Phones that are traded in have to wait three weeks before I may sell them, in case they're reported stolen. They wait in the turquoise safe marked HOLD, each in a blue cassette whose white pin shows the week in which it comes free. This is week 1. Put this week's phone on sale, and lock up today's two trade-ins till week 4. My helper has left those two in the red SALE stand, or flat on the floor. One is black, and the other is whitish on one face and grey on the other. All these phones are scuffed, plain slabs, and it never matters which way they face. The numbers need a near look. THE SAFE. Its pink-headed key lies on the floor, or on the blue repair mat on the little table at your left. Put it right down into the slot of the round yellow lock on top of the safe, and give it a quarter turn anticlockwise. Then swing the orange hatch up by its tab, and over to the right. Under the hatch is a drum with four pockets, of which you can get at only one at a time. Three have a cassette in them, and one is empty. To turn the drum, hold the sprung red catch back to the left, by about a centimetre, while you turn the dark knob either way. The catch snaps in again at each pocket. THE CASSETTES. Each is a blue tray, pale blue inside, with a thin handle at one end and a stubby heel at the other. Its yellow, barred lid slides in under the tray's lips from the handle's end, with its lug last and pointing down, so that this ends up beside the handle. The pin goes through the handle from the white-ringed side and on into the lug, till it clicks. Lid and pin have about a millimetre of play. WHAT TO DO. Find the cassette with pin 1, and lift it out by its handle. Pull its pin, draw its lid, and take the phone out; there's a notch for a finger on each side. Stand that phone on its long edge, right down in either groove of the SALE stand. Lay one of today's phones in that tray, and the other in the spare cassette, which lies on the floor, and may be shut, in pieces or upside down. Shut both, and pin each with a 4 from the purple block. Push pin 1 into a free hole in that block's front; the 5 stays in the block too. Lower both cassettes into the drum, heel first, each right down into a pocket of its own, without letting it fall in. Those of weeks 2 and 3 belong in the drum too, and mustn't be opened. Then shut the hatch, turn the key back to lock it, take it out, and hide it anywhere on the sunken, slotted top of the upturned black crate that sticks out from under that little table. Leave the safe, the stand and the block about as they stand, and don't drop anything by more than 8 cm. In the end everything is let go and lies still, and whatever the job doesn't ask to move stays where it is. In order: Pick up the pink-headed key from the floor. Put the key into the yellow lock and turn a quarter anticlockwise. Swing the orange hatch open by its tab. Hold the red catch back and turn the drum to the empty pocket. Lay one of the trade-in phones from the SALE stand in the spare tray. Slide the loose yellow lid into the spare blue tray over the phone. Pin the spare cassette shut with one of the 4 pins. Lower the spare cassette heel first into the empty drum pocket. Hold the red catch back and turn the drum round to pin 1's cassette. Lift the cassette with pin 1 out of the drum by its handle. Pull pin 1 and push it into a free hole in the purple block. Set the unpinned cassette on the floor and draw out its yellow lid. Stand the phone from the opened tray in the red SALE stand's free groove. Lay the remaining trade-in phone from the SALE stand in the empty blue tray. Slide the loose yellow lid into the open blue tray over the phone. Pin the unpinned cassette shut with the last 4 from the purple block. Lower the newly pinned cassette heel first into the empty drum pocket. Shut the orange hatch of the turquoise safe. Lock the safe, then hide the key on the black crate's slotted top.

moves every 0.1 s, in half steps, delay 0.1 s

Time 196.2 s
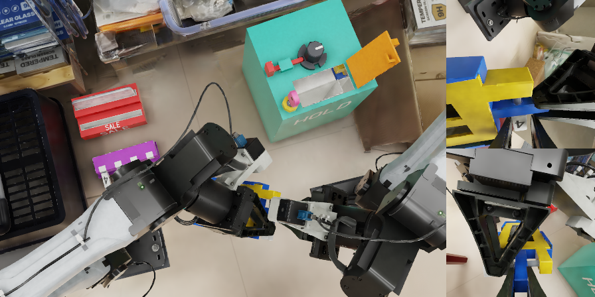C580 R520698259422560519522498598014 L518700252576554464554417488022

R498496504 L499504493
R499496502 L498504495
L498504495
L497504497
L497504497
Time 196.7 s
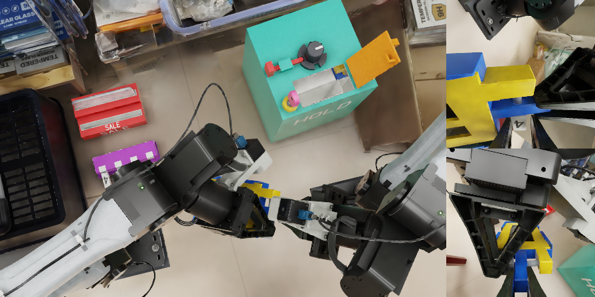C580 R520697259422559519522497597014 L518700252576554464554417488022

L499504497
L499504497
L498504499
L500504500
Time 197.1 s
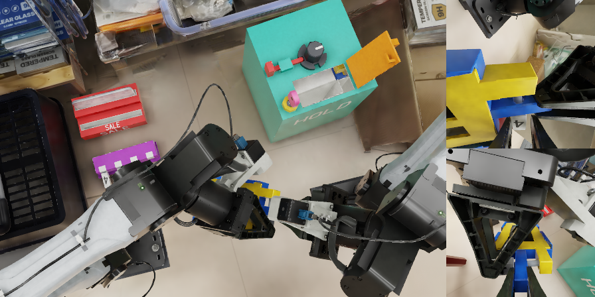C580 R520697259421559520522497597014 L518700251576554463554416489022

hold
L499504502
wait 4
L495496507
L487492510
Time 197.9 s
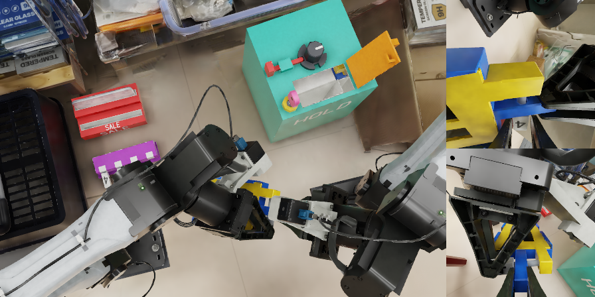C580 R520697259421559519522498597014 L518700251575554462554417489022

L481486514
L479478519
L472472530505498498500
L468470536510498496500
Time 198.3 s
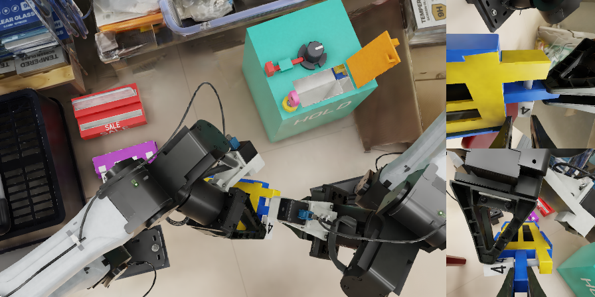C580 R520697259422559520522497597014 L514699251574554460555417491022

L474484552529502493500
L484492565543506485500
L489502573554508484500
L487514577557508487500
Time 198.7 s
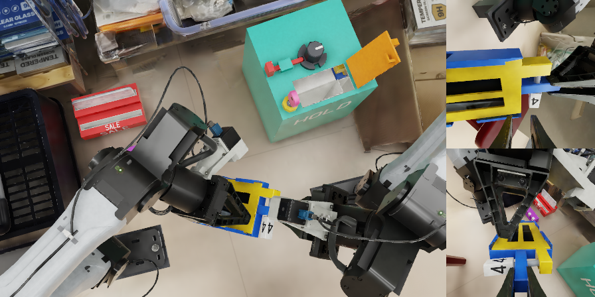C580 R520697259422559520522497597014 L509699258576556467554418483022

L485522578558508490500
L483532577558508492500
L477540575557508493500
L476542572556506495500
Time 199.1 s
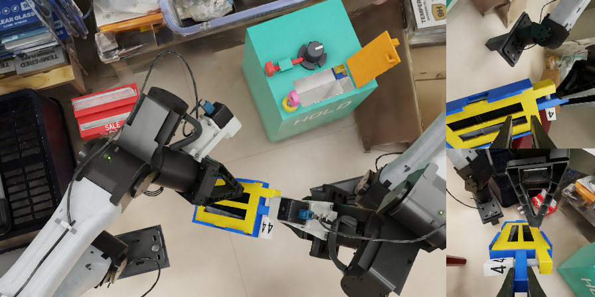C580 R520697259422559520522497597014 L506702270580558482547422458022

L476542572555506497500
L477540571554506496500
L477542571551506497500
L476542568551506497500
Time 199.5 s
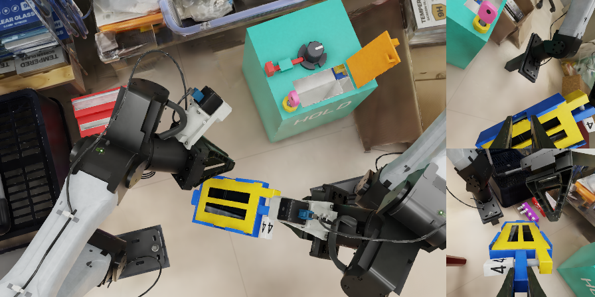C580 R520697259422559520522497597014 L503708282582557499543437436022

L477542566549506497500
L475540565549506497500
R503484525496510494490 L479536556543506496500
R506466548492520488490 L481530546536508496500
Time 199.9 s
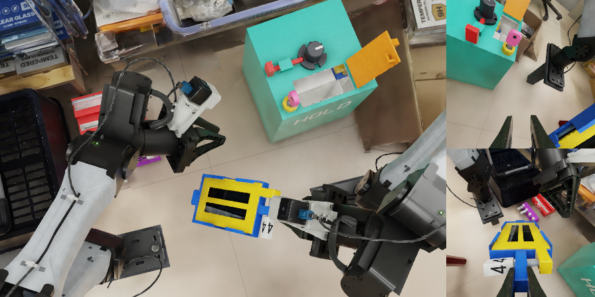C580 R520697259422559520523498597014 L500714294584553514541457419022

R509458560494522482490 L484526539532508496500
R517460559495520481490 L486524540530506495500
R523466555494516478490 L486524540531506493500
R523470549492514477490 L486526538528506494500
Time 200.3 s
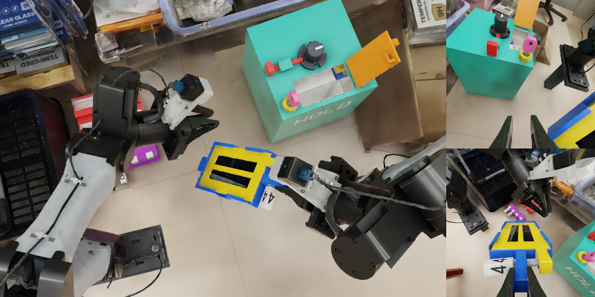C580 R522687271429563531541502591014 L497717302585547523538475411022

R525472545492514477490 L485528537526506494500
R525472543490514476490 L484528539529506493500
R525476539491512479490 L485526535526504494500
R526476537491512481490 L490520518512504496500
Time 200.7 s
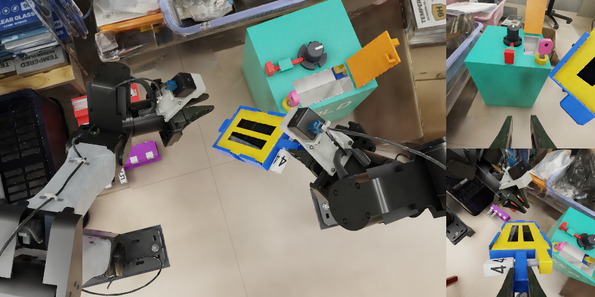C580 R526679283440569541558502582014 L495721310587539530536492407022

R530476536489512480490 L495512502
R527478533488510482490 L496506500
R528480531487510484490 L495504502
R530480532485512485490 L495504502
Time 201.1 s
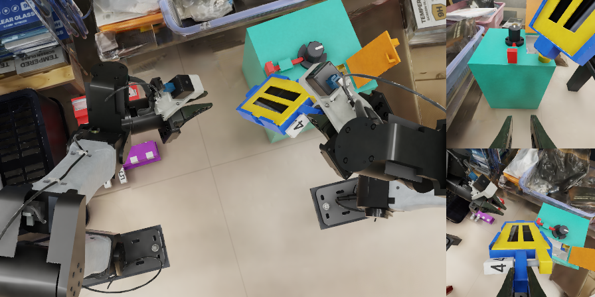C580 R533672293453573549572499569014 L495722311588537530534496406022

R526486526486508488490 L495504502
R527490529483510489490 L497504501
R533496529479512489490
R524502521480506492490
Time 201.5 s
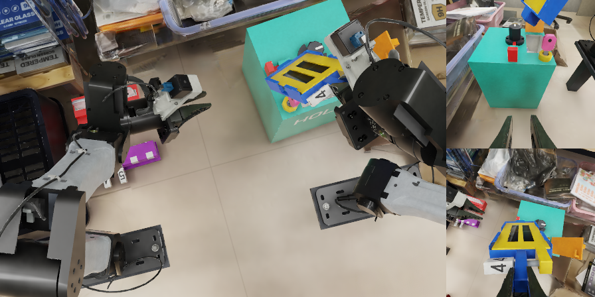C580 R541668302468578554584497554014 L494723311588537530534495406022

R522514520474504494490
R522522520469504496490
R514524514472500499490
R499530508472492506490
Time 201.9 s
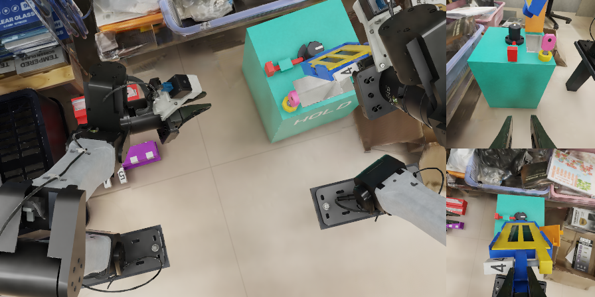C580 R550668309484584551592494539014 L494723311588537530534495406022

R492534503470490509490
R491534501470490509490
R486534498472490510490
R481526494478488512490
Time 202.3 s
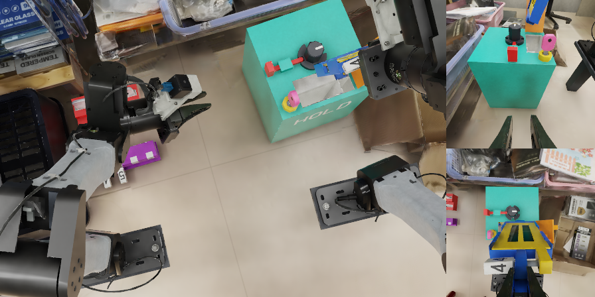C580 R554672313488590542594496534014 L494723311588537530534495406022

R480524490479490513490
R480524490479490513490
R480528492477490514490
R480528492477492514490
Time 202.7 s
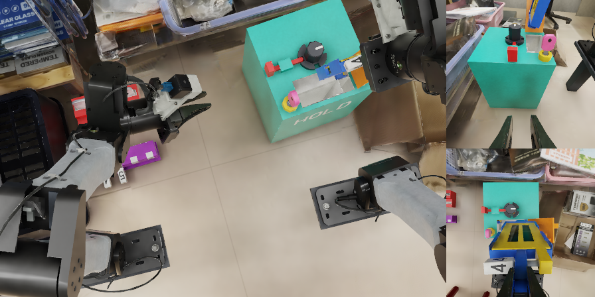C580 R555674315489592537594498533014 L494723311588537530534495406022

R480530490477492514490
R479526489479492515490
R478524486480490516490
R476520484483490515490
